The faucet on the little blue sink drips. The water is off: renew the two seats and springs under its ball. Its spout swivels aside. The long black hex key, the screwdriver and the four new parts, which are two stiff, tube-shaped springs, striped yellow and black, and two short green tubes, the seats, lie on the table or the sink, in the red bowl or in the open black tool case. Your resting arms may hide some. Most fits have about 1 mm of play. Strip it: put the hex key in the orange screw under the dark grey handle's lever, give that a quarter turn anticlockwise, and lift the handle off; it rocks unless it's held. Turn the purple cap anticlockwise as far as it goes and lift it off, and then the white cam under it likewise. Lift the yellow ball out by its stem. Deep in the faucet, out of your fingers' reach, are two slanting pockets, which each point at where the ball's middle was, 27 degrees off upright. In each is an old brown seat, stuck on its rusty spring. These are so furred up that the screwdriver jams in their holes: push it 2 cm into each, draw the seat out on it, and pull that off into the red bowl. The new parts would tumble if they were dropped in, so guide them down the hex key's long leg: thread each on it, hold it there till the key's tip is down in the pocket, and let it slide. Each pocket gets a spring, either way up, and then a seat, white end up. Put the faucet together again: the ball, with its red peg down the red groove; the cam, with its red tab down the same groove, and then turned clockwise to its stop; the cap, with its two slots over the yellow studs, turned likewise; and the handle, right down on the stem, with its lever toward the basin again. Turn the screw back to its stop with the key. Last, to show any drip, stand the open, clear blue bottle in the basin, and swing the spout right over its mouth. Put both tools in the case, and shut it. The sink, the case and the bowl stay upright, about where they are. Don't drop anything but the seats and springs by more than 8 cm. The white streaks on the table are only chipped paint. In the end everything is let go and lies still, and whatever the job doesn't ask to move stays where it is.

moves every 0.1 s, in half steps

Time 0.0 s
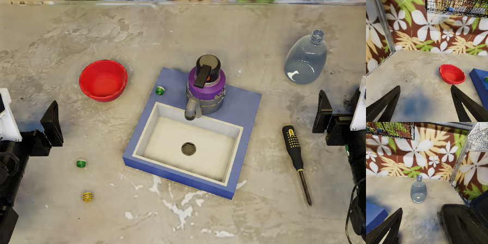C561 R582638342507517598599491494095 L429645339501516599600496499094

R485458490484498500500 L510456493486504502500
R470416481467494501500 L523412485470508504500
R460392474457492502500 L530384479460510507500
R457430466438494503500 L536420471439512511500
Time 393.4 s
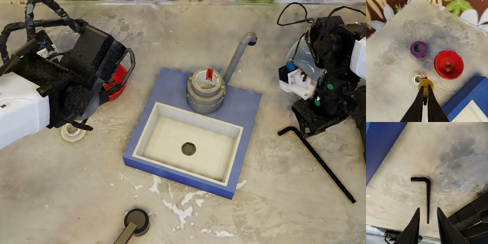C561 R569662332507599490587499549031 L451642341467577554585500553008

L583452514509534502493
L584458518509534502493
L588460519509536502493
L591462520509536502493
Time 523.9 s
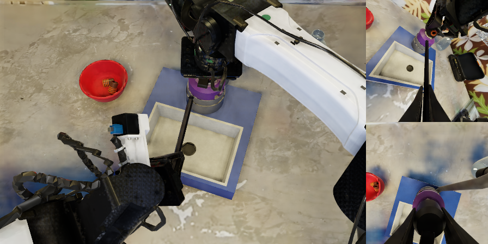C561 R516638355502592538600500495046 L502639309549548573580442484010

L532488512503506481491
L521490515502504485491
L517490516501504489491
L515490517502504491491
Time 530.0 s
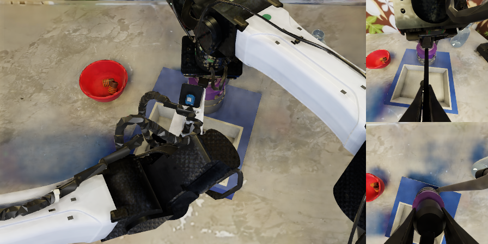C561 R516638355501592539600501495046 L507637322517555582597504476010

L488494493514500556491
L488494493514500556491
L487494491515500556491
L487494491515500556491
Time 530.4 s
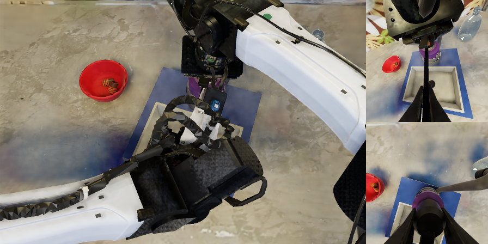C561 R517638355501592539600501495046 L507636322504553585593529477010

L487494491516500558491
L487492491514500558491
L487492491514500558491
L487492491514500558491
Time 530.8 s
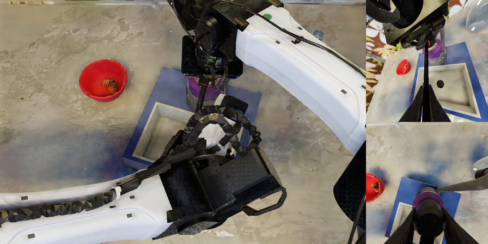C561 R517638355501592539600501495046 L507636322492547588583552480010

L487492491514500558491
L487492491514500558491
L487492491513502553491
L487492491511502547491
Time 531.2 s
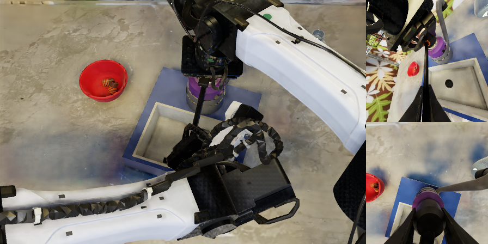C561 R517638355501592539600501495046 L506635322482540590569570483010

L487492491510502543491
L489492491509502541491
L489492491511500540491
L489492491511500540491
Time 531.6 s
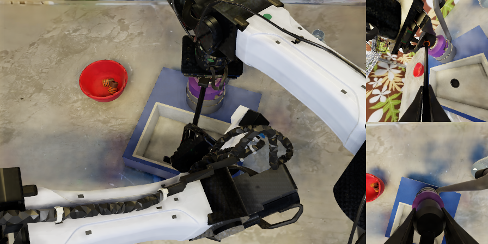C561 R517638355501592539600501495046 L506635322477534591559579485010

L489490491511500540491
L489490491509502541491
L500500500500500500491
L500500500500500500491
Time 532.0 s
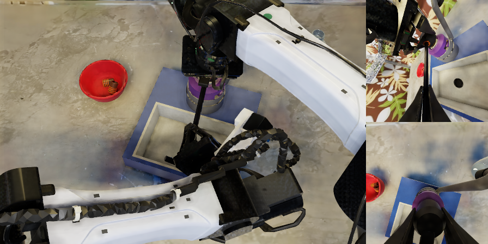C561 R517638355501592538600501495046 L507635322475531592554583487010

hold
L503500495
L498498492498502494491
L495496489496504487491
L489496484495506481491
L491494484496506485491
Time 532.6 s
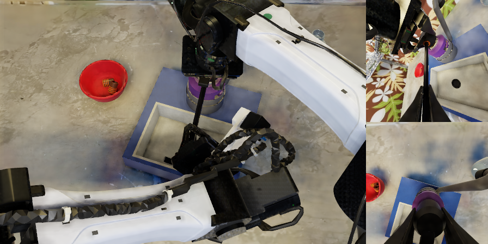C561 R517638355501592538600501495046 L506635322478533592559579486010

L490492480496504495491
L487490477
L482488474502502508491
L482488474502502508491
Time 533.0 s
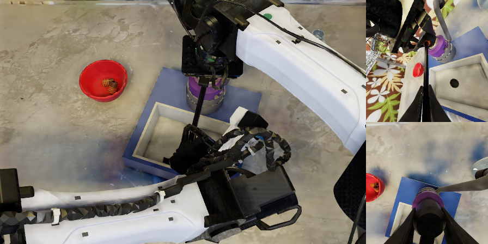C561 R517638355501592538600501495046 L506635322479534591562577485010

L481488468502502508491
L480488464502502508491
L478488465503502510491
L480488464500502508491
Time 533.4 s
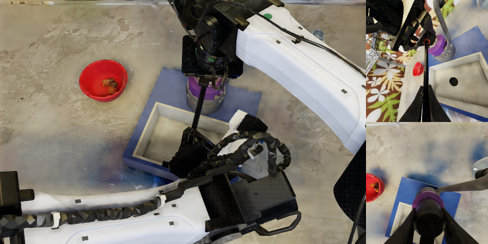C561 R517638355501592538600501495046 L506635320479534592562577485010

L482488464500502508491
L484490465500502506491
L483490467
L480488474
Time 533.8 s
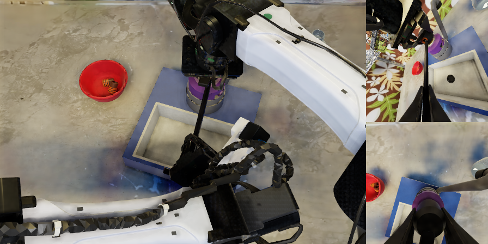C561 R517638355501592538600501495046 L507636317480535592562577484010

L480488479
L481486483500500506491
L481486484500500506491
L483486484500500506491
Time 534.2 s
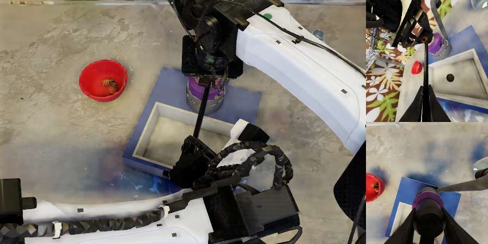C561 R517638355501592538600501495046 L507636317480536591563576484010

L483484484502500508491
L484484486502500508491
L485484490502500506491
L487488497
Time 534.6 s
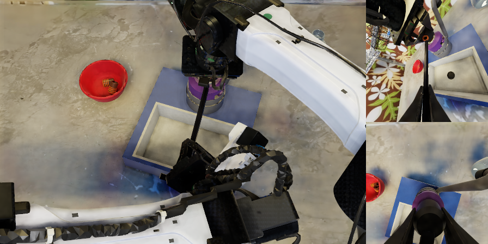C561 R517638355501592538600501495046 L505635315480536591562577483010

L492494500
L494500502
hold
hold
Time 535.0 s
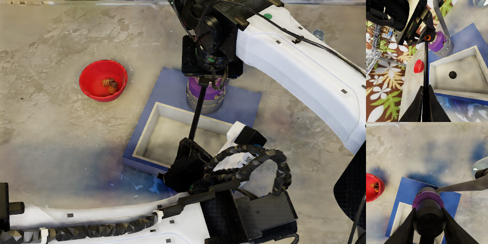C561 R517638355501592538600501495046 L505634315480535591561577484010

hold
L500504500
L500504500
L500506500
L500506500
L500506500
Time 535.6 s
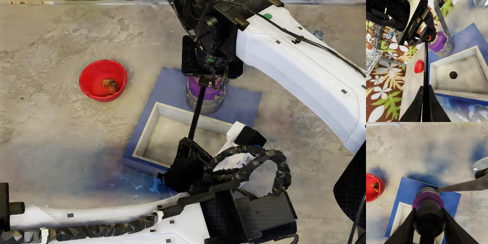C561 R517638355501592539600501495046 L504634315479535592561578484010

L500504500
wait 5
L496504487
L493504473
L490504465
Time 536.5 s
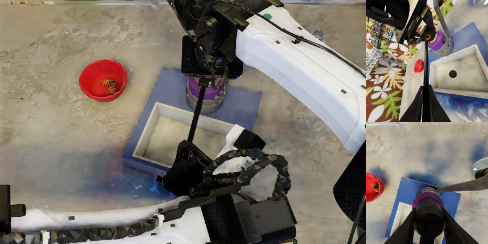C561 R516638355501592539600501495046 L504634313480535592561578484010

L488502466
L486502471499498502491
L485500477
L486500479
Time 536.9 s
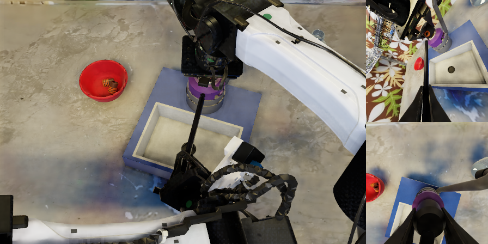C561 R516638355501592539600501495046 L503634309480535592561578484010

L488502478
L490502478
L491502482
L492502488
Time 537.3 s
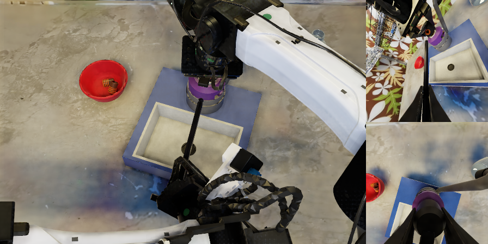C561 R516638355501592539600501495046 L502634306480534592561577484010

L492504494
L495504495
L495504495
L495504495
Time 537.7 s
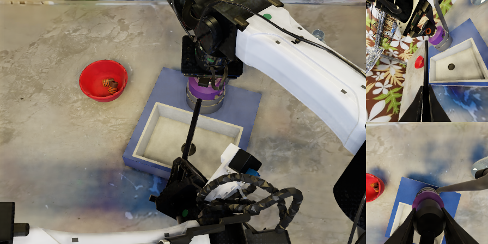C561 R516638355501592539600501495046 L502634306479534592561577485010

L497504497
L499504496
L499504498
hold
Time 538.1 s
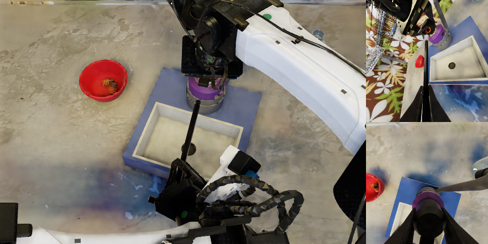C561 R516638355501592539600501495046 L501634305479534592560579485010

hold
hold
R500500500500500500521
R500500500500500500521
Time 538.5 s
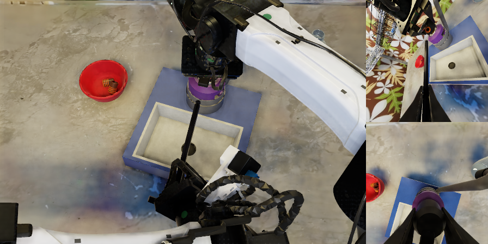C561 R517639355502593538600500495055 L501634305479535591560578484010

R500500500500500500519
R497490505
R494480508505500505500
R494480508505500505500
R494480508505500505500
R494480508505500505500
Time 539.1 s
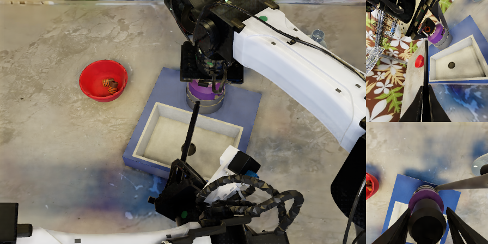C561 R517641354504593535600498495065 L501635305479535591560578484010

R491448490505500505500
R490416472505498503500
R494410462
R503418460
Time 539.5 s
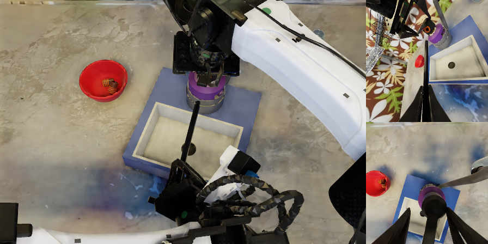C561 R514631352500592538600501497065 L501635305479535591560578484010

R516448469
R521470480
R519484486
R514486492
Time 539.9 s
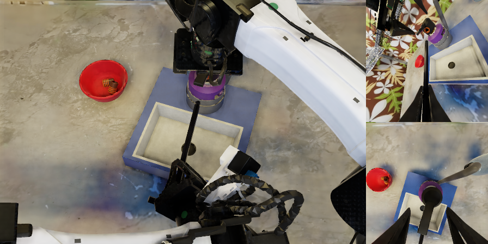C561 R514628349501593536600500497065 L501635305479535591560578484010

R513484496
R512484497
R510482497
R508484500
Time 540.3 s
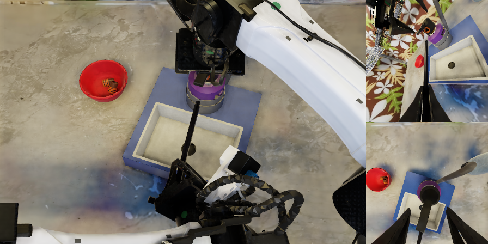C561 R515627349502593537600500496065 L501635305479535591560578484010

R504490501
hold
hold
hold
hold
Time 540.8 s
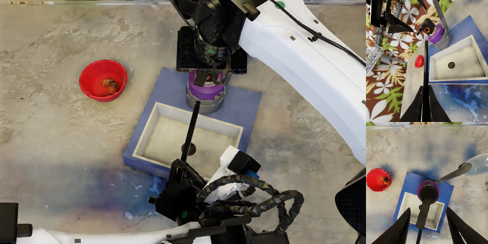C561 R516626349502593538600499496065 L501635305479535591560578484010

R489490476500500500464 L489496491504498491491
R480476451500500500464 L477494484505498480491
R471464427498500501481 L464492475507496471491
R477468440 L467488478505496474491
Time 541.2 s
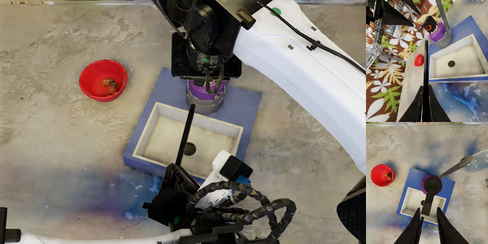C561 R512622342501593538600500497030 L499635303481535592565575485010

R492464442 L477484486505494467491
R506462440 L480488489506494463491
R510460433 L478494489506494463491
R531454448 L486492494506494461491
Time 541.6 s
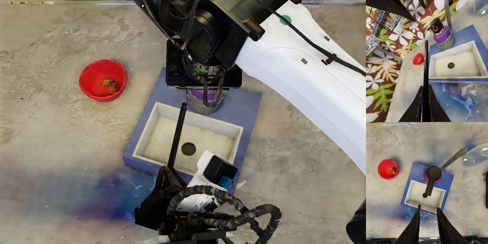C561 R511616333501593538600501497030 L496633302484535592575565489010

R557456467 L496490501507494459491
R581462486 L499490504507494459491
R569480495496504495500 L499494504506494469491
R567498508494498493500 L502492508505494467491
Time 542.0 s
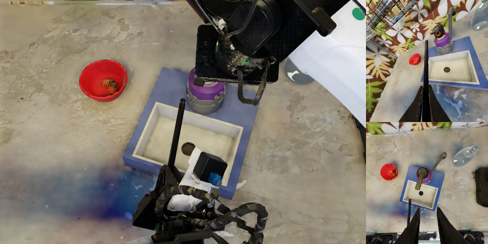C561 R522606331500591541600503492030 L497632302488536593585552491010

R566512519492496492500 L505492509507494465491
R570516528492492492500 L505490511508494460491
R573514540495492495500 L506486513509494458491
R564516544495490497500 L504486515509492458491
